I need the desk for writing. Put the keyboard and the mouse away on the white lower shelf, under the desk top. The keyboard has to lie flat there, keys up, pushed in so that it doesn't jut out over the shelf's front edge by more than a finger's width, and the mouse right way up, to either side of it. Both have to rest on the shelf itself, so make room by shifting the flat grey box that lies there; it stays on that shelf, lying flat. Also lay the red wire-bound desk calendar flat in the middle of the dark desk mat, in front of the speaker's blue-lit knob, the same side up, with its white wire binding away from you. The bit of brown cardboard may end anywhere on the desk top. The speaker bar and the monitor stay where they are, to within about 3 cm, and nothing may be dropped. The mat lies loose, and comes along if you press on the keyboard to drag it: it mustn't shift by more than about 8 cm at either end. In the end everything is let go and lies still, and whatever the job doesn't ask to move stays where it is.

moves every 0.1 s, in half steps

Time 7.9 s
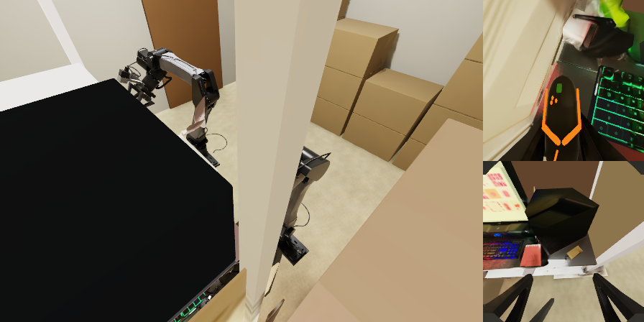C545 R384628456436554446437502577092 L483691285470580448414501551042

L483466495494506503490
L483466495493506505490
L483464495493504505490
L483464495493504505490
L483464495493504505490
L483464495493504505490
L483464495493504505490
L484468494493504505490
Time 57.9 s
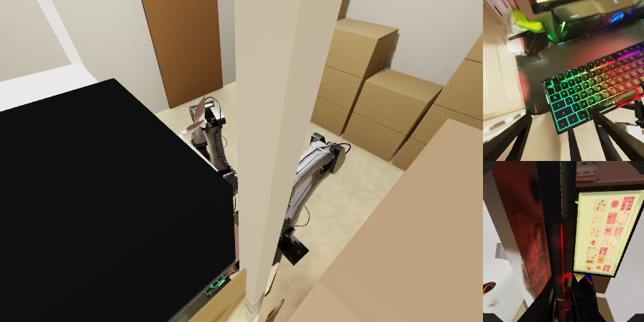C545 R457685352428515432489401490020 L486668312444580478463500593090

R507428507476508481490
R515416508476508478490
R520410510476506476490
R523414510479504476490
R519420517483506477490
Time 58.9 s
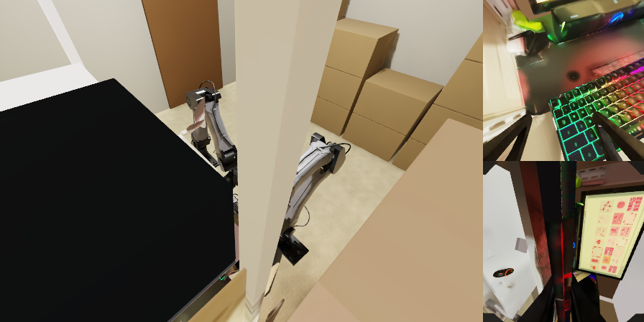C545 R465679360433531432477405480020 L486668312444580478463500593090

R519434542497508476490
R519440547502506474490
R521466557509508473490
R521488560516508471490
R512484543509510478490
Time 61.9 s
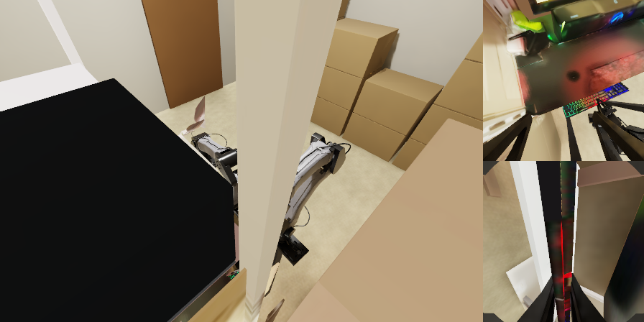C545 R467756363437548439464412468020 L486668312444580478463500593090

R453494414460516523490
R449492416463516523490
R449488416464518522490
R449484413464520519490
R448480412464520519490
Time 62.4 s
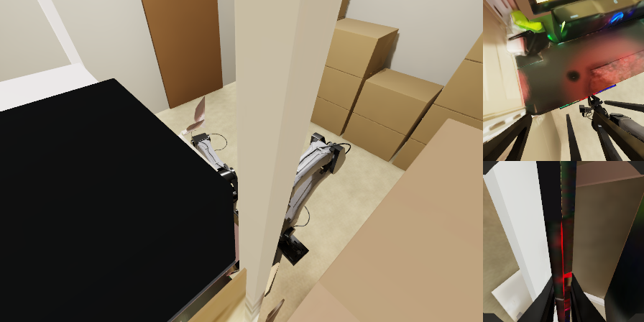C545 R460768350432537436470407477020 L486668312444580478463500593090

R451476417464520516490
R451478417467518513490
R451482417469516510490
R462472435472514507490
R469482450479510505490
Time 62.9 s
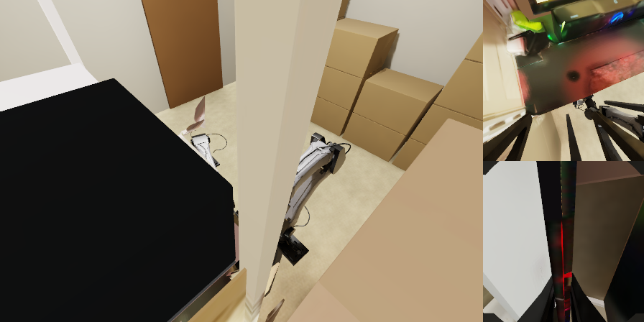C545 R453776338428527436477404484020 L486668312444580478463500593090

R477494463489506503490
R483504463487506499490
R481512467487506494490
R479510470488506492490
R480508471488506492490
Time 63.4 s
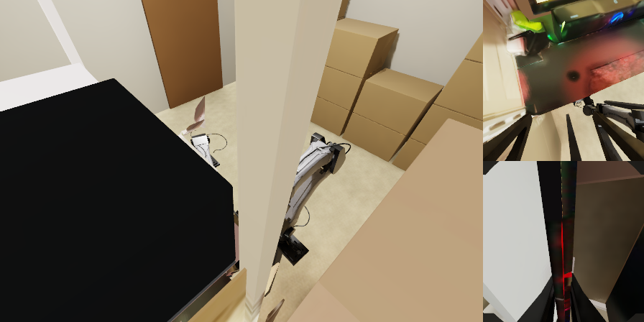C545 R451783336428528436478404483020 L486668312444580478463500593090

R485498472488506492490
R483500477491504492490
R485502481492502490514
R485504484494502492500
R487504485495500490518
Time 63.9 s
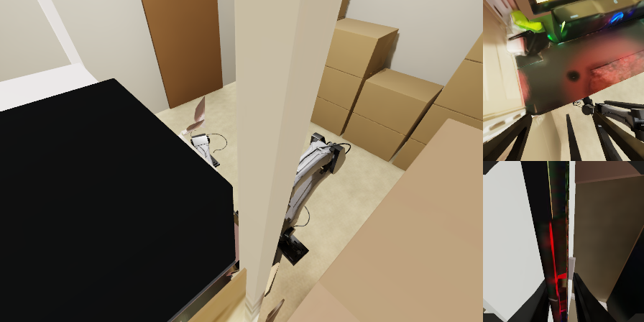C545 R451784335428528437478404484034 L486668312444580478463500593090

R487502488497500492507
R494494489501500490514
R501488490504500487511
R513488498509500481506
R523484502513500480500
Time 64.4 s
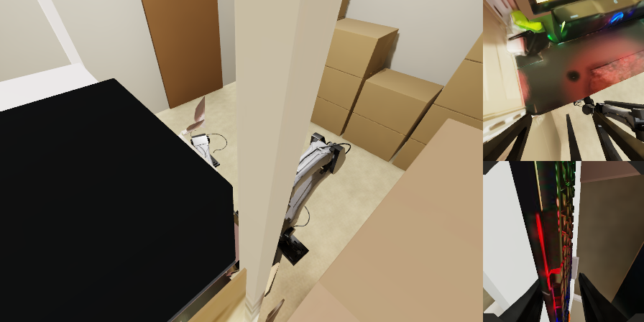C545 R451786337429533438474406479050 L486668312444580478463500593090

R530488508513502480500
R535490513512502481500
R540490518509500484500
R542490525508500488500
R550484532505494488500
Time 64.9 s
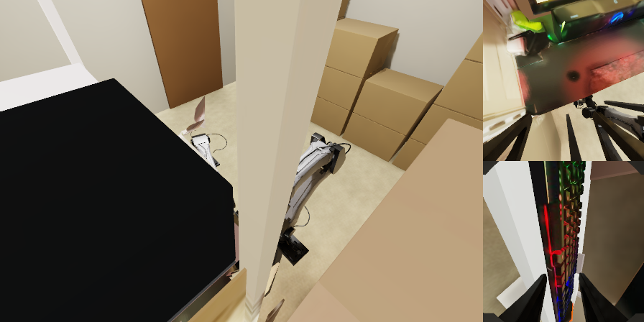C545 R455786342431542441467409474050 L486668312444580478463500593090

R554476536504490487500
R539476522501492487500
R535468513498492487500
R530462503495492487500
R531456504495492487500
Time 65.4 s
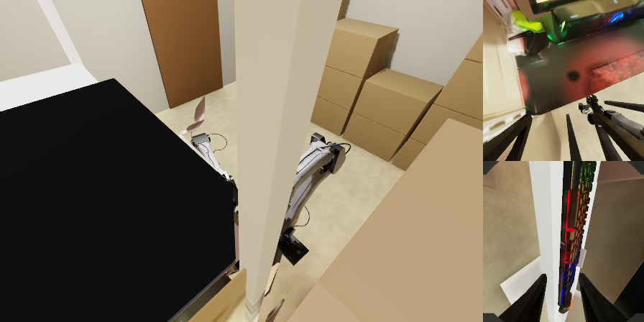C545 R459785353434546440469411466050 L486668312444580478463500593090

R537458498492492488500
R536462493492492488500
R531468487491494486500
R526470486492496488500
R523470486492496488500
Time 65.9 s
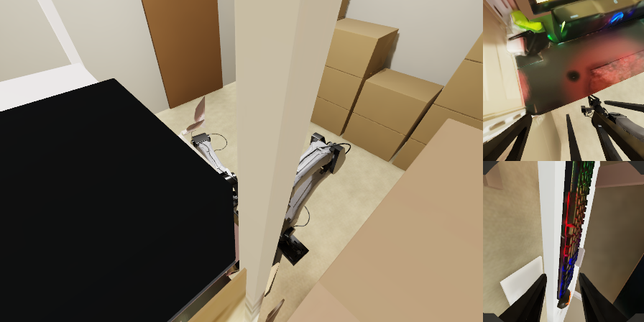C545 R461782357437547438470412464050 L486668312444580478463500593090

R526470489494494489500
R529468489495494487500
R529470486495494487500
R526472480494496489500
R523474478494498489500
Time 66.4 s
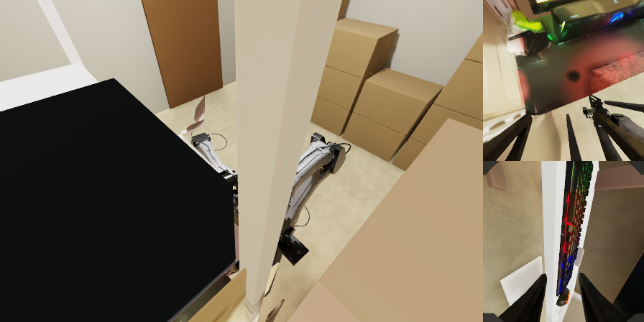C545 R463781359439547436471412463050 L486668312444580478463500593090

R520478478494498489500
R520478478494498489500
R519478479494498489500
R519478479495498490500
R519478479495498490500
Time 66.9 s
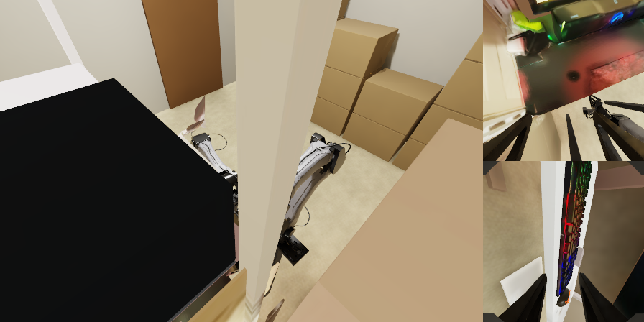C545 R463781359439547436471412463050 L486668312444580478463500593090

R520478478495498490500
R520478478495498490500
R520478478495498490500
R519478479495498490500
R520478478495498490500
R517482481495498490500
R515488487497498492500
R512490490498500493500
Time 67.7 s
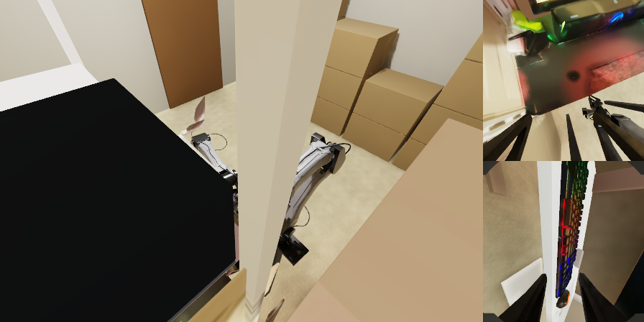C545 R464779358440547435469412464050 L486668312444580478463500593090

R512490490498500493500
R512490490498500493500
R509490490497500494500
R511490488
R509490490
R509490490
R509490490
R509490490
R509490490
R509490490
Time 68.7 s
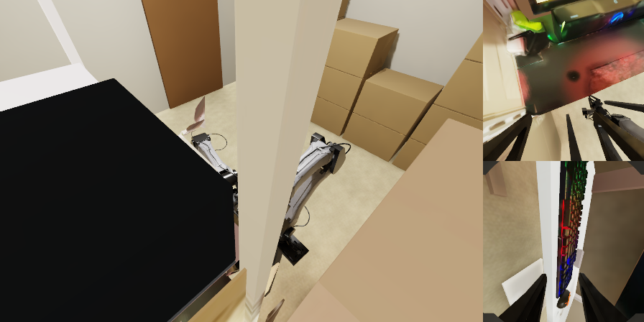C545 R464779358440547435469412465050 L486668312444580478463500593090

R508492491
R506496497
hold
R500502503
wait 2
R506488503504498496500
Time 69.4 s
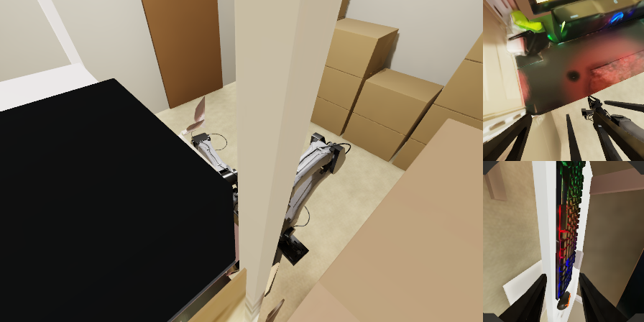C545 R465778356441547434467412466050 L486668312444580478463500593090

R513474504504496493500
R526440507505492486500
R539416508505490480500
R545394519506488473500
R542388528506488470500
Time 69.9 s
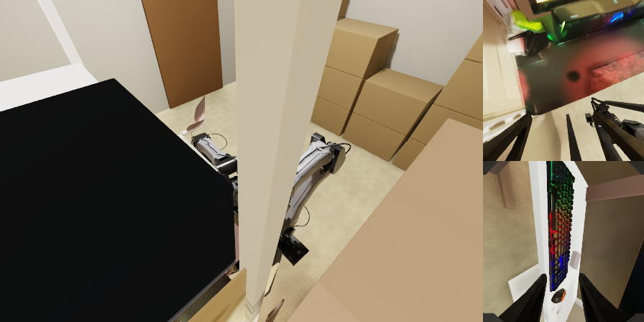C545 R471761359450555433460417462050 L486668312444580478463500593090

R530392544510488468500
R518400557514488470500
R503408571518490471505
R494414575520492472505
R481422577524494473500
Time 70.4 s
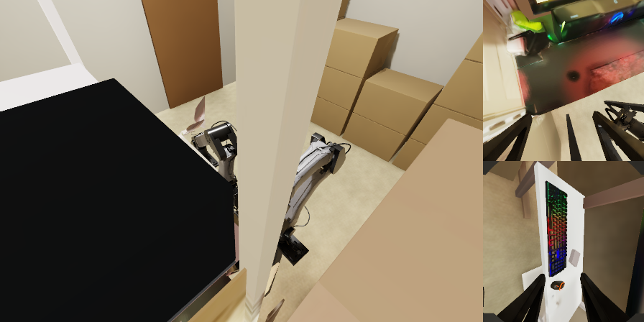C545 R473736370466566433448428455054 L486668312444580478463500593090

R471430576526496475500
R453442573529500477500
R437450570530504482500
R422458565535506486500
R418460561538506488500
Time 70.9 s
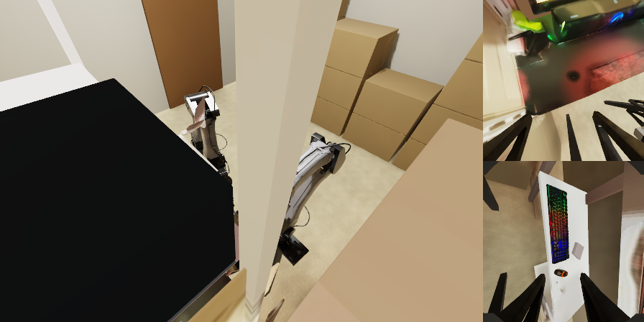C545 R464718379476576439435441452055 L486668312444580478463500593090

R412460555539506492505
R409462555542504495505
R407464561545504498500
R407458558545502498500
R412446552542502498500
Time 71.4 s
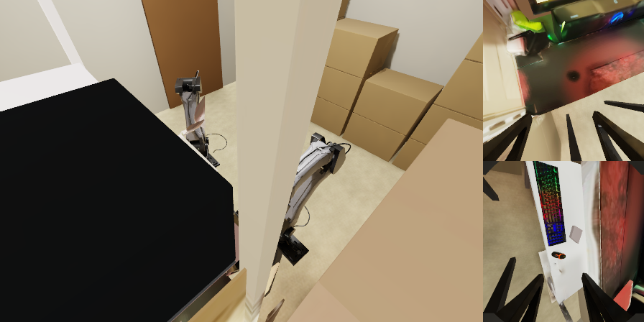C545 R443704385473584453426451454059 L486668312444580478463500593090

R412436552540500498500
R415434561542498498500
R414436568545498498500
R413440572548496498500
R413444575550494499500
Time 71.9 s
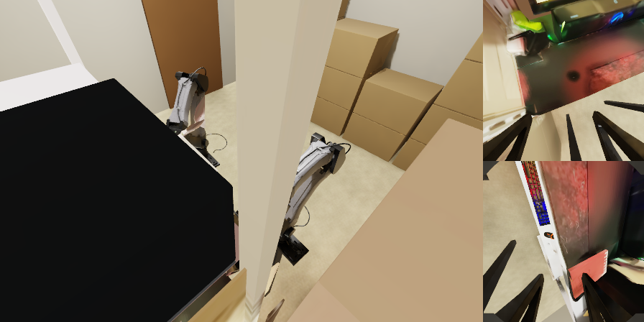C545 R422688393467590471423457454059 L486668312444580478463500593090

R420458568552490499506
R428472559551486498506
R439490550549484496500
R436504544554484495500
R425508538555484496500
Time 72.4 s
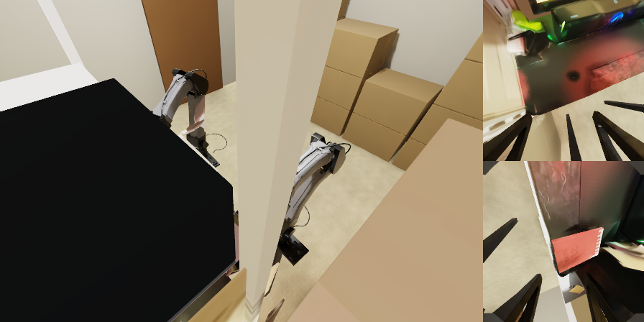C545 R407682399467594491424468443065 L486668312444580478463500593090

R429508530548486498500
R426516530547486499500
R428524532548484498500
R431526529547486496500
R436528529542486495500
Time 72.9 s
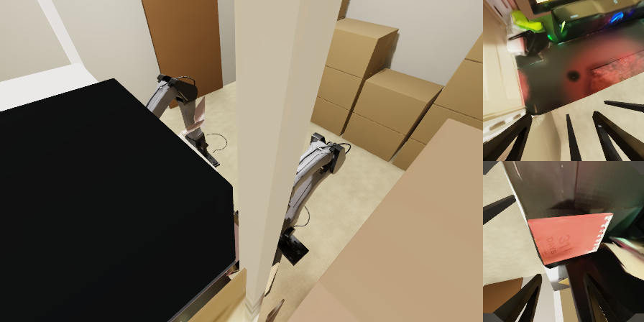C545 R393686401466594510427481434065 L486668312444580478463500593090

R449524529538486494500
R456524528535488494500
R463522526534490493500
R469522526529492492500
R476518527527492492500
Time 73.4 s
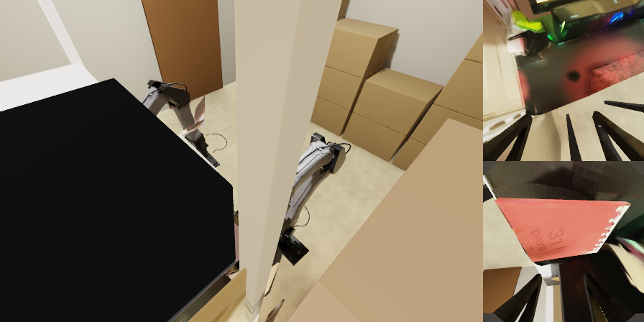C545 R385689402466592519430489429065 L486668312444580478463500593090

R480516528524494492500
R481516526524494492500
R480518525524494492500
R480520525524494492500
R484520526524496492500
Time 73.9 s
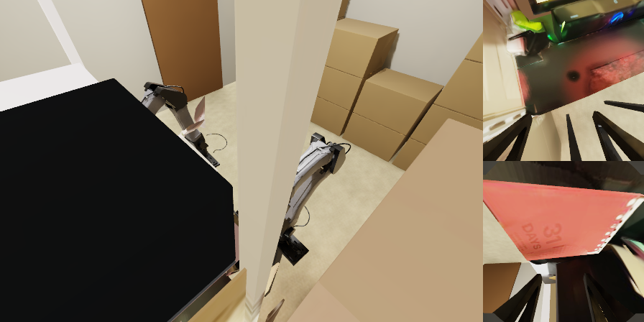C545 R383690402466591523432492427065 L486668312444580478463500593090

R488516525521496492500
R493512523518498492500
R494510524517498491500
R495510523517498491500
R495510523517498491500
R495512523517498491500
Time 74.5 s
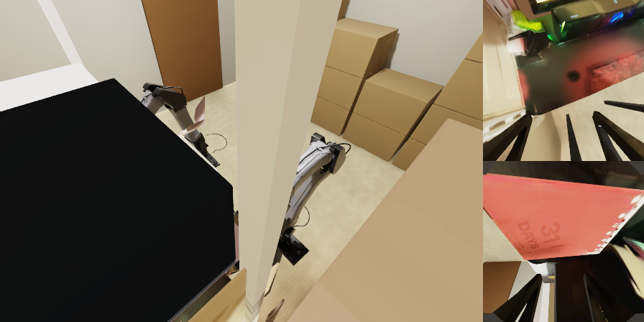C545 R382691402465591524432493427065 L486668312444580478463500593090

R497512524517498491500
R497512524517498491500
R497512524517498491500
R497512524517498491500
R497512524517498491500
R498510520515498492500
R501506514510498495500
R502500507
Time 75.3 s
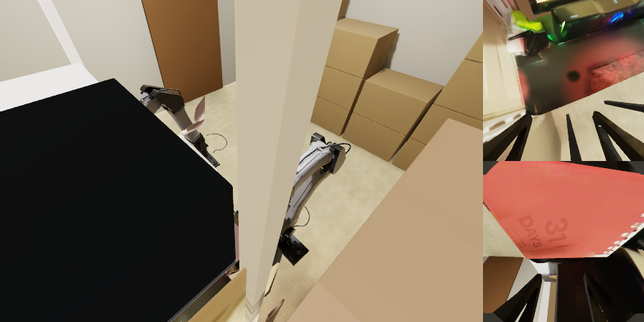C545 R381692405468590529432500426065 L486668312444580478463500593090

R502500504
R502500504
hold
R502500504
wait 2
R499508507500500497500
R498516509497500494500
R495536514492500490500
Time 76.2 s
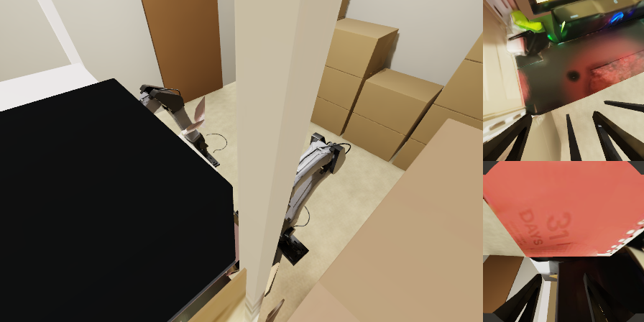C545 R381692406469590530433501426065 L486668312444580478463500593090

R496554513488500489500
R502566507487498488500
R505568494487496491500
R509558484485496492500
R510550483487498494500
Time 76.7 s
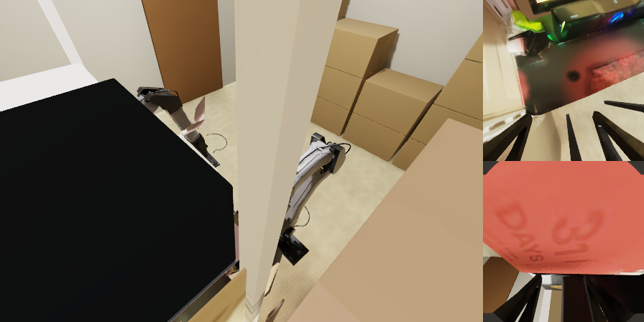C545 R380700410473592529433503426065 L486668312444580478463500593090

R523536472487500491500
R534530463487500488500
R544528443482500487500
R552524428481500485500
R561524415481500483500
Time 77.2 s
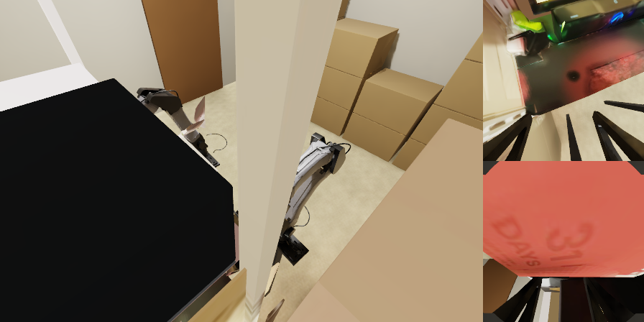C545 R381701408472592527432502426065 L486668312444580478463500593090

R568522413482500481500
R573522420483502480500
R577520424485504481500
R580520424486506479500
R581518420486506479500
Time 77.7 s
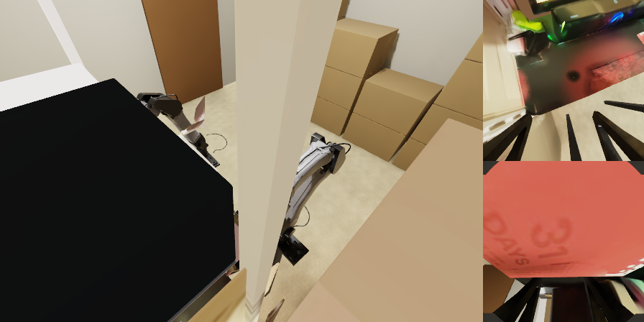C545 R388701395474594522434499425065 L486668312444580478463500593090

R582518418486506479500
R584516417489506479500
R584516417489506479500
R584516417489506479500
R585516421489508479500
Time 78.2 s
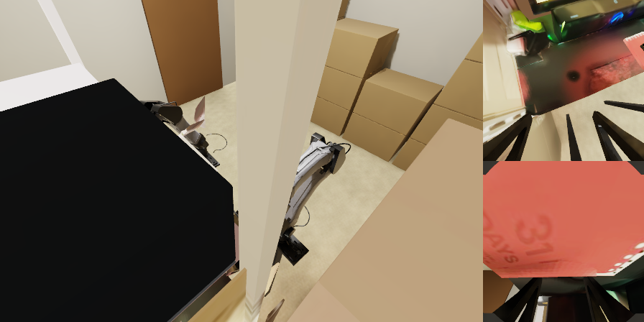C545 R398701380478596518435499424065 L486668312444580478463500593090

R585516421489508479500
R584514420489508479500
R584514420491506481500
R584514422491506481500
R584514425491506481500
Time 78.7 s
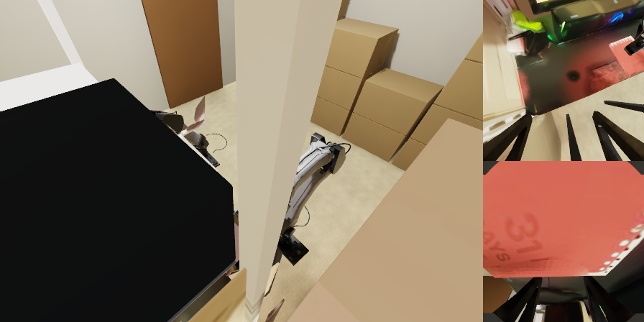C545 R408701364483598513434499424065 L486668312444580478463500593090

R576514437492506482500
R567514447495506482500
R551512471498508485500
R536510487499508489500
R520488502498506493500
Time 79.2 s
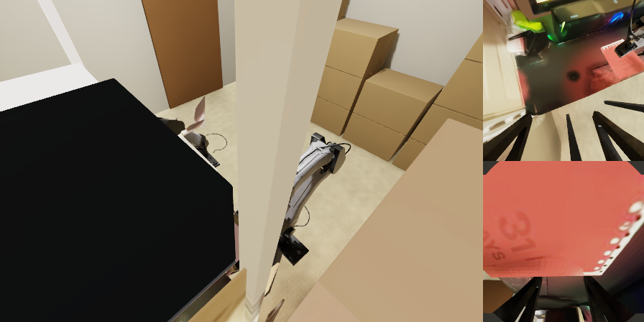C545 R413701358485598512433499425065 L486668312444580478463500593090

R509468505496504496500
R499458518498502496500
R492446530500502497500
R496440534490504499500
R500438535482506499500
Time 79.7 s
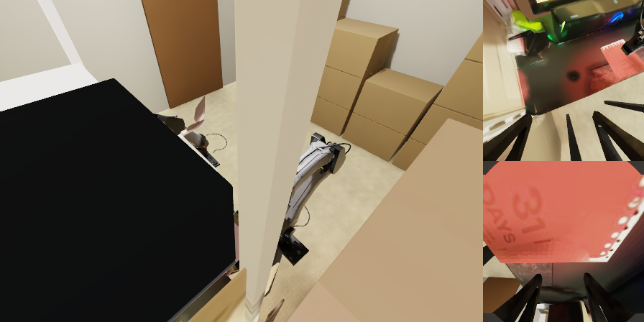C545 R412697363486598515432501427065 L486668312444580478463500593090

R518446549475508501500
R531456547466510504500
R541462550461510505500
R540464539458512505500
R531468517461512505500
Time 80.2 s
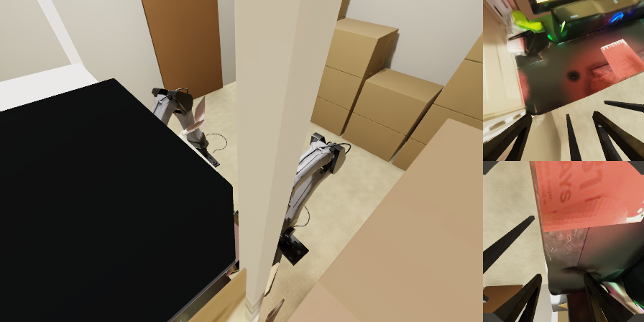C545 R417690379483598505429491430065 L486668312444580478463500593090

R524474506462512503500
R523482505466510502500
R524486509470508500500
R524482503472508501500
R522484496473506500500
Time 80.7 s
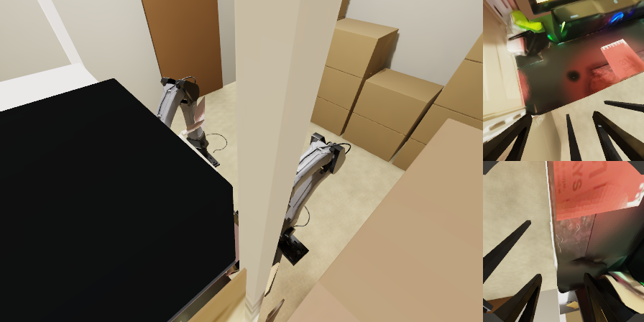C545 R419687386480598496427482434065 L486668312444580478463500593090

R519486491476506500500
R519490491477504498500
R521490492479504500500
R522490493479504500500
R522488493477504498500
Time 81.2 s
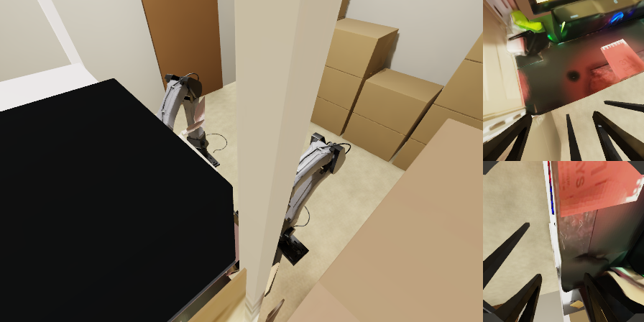C545 R421686389479598492426479437065 L486668312444580478463500593090

R519490488480502498500
R518492484481502497500
R516494479483502498500
R516494479483502498500
R515494481484500497500
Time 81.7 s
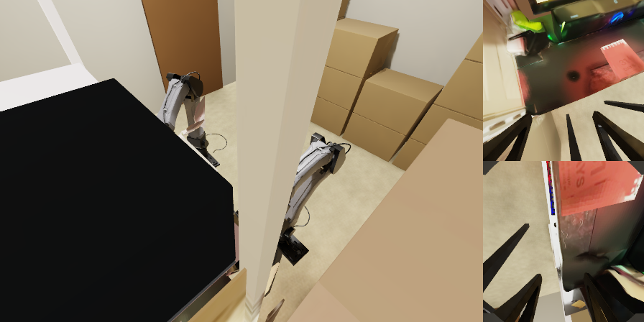C545 R421685390479597490425478438065 L486668312444580478463500593090

R515494481484500497500
R515494481484500497500
R515494481484500497500
R515494481484500497500
R513494480484500497500
R513494480483500498500
R513494480484500499500
R512494481484500499500
R515494481484500497500
R515494481484500497500
R515494481484500497500
R515494481484500497500
R515494481484500497500
R515494481484500497500
R515494481486500498500
R512492481486500498500
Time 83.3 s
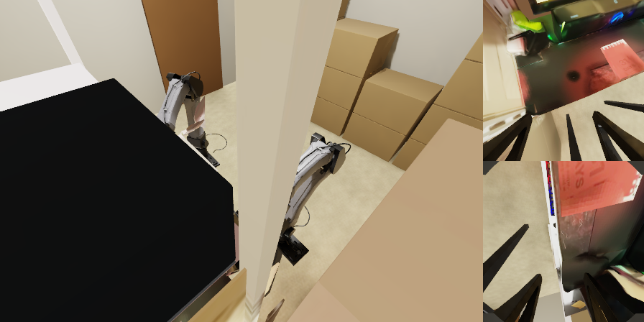C545 R421685389479597490425477438065 L486668312444580478463500593090

R513494482486500498500
R512494484487500496500
R512496484489500498500
R512496484489500498500
R512496484489500498500
R515498484487506496500
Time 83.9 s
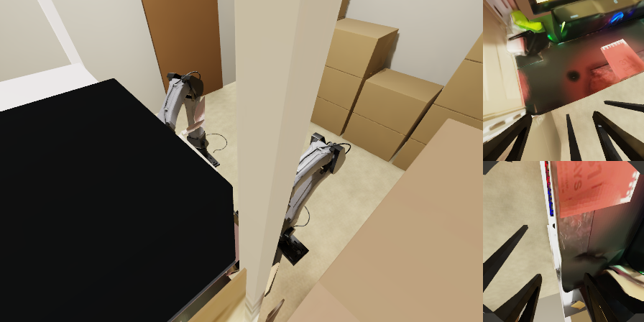C545 R421685389478597488425476438065 L486668312444580478463500593090

R519500482487510496500
R527504479484522494500
R533508476483534492500
R538512476481544491500
R540518474480550490500
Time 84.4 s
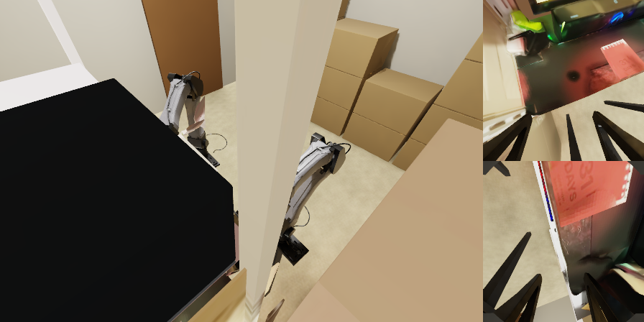C545 R425686387479597486418475449065 L486668312444580478463500593090

R540522474481554488500
R538524476481558488500
R537526474483560490500
R536526476483560490500
R534526474481560491500
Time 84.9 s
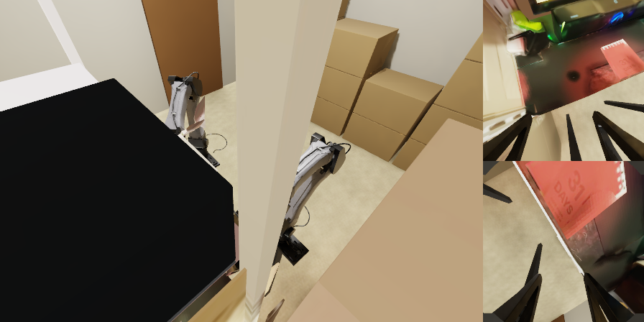C545 R434689384480597485404478481065 L486668312444580478463500593090

R531526474481560491500
R530526473483560492500
R528526472483560492500
R528526469483560492500
R527522465480560492500
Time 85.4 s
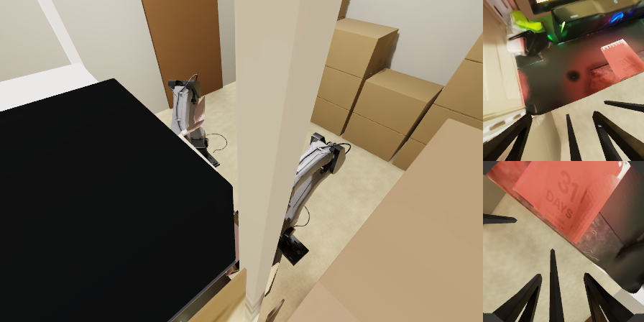C545 R439693382480597486403482514065 L486668312444580478463500593090

R525518461480560492500
R525516455477560493500
R523512448477560493500
R523510439474560493500
R521510435474560493500
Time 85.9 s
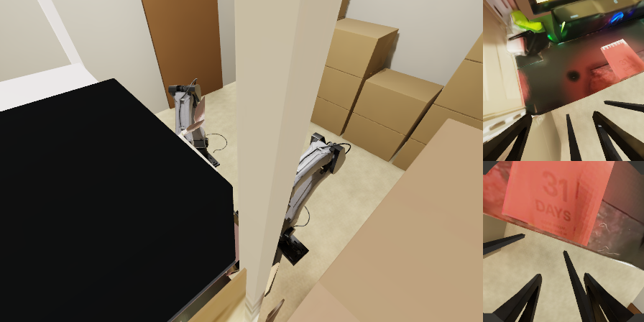C545 R443697378480597487411487544065 L486668312444580478463500593090

R522512437474558493500
R517514440477554493500
R513510441478548494500
R509506449481538497500
R505502453483526498500
